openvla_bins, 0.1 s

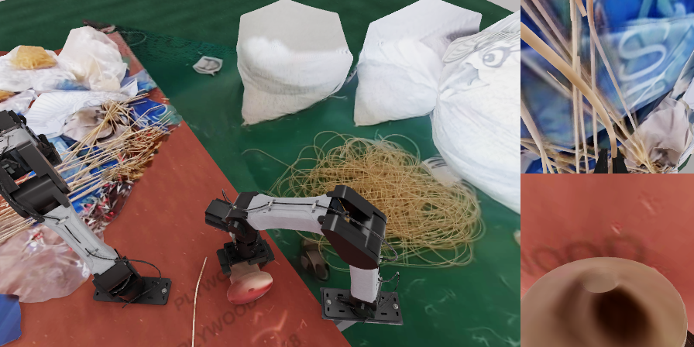R -42 260 814, -7 79 61, 93 -17 32, 91. L -672 -51 972, -25 11 96, -48 -88 -2, 5. Camera 869, 1 -57 -82

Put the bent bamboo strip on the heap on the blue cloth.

128 130 129 128 128 128 255 128 129 129 128 128 128 0
